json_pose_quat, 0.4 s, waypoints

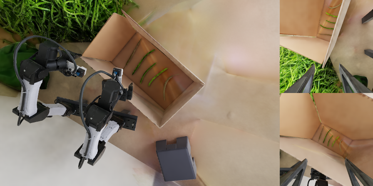R 274 -210 494, 47 1 -88, 0 -100 -1, 92. L 330 29 473, 21 -31 -93, -94 20 -28, 57. Camera 372 -441 1367, -14 15 -98, 20 -96 -18
{"right": {"position": [0.274, -0.210, 0.494], "rotation": [0.005, -0.970, 0.002, -0.242], "gripper": 0.092}, "left": {"position": [0.330, 0.029, 0.473], "rotation": [0.012, 0.604, -0.774, 0.190], "gripper": 0.057}}

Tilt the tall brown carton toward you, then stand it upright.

{"left": {"position": [0.326, -0.014, 0.445], "rotation": [0.050, 0.485, -0.859, 0.153], "gripper": 0.056}}
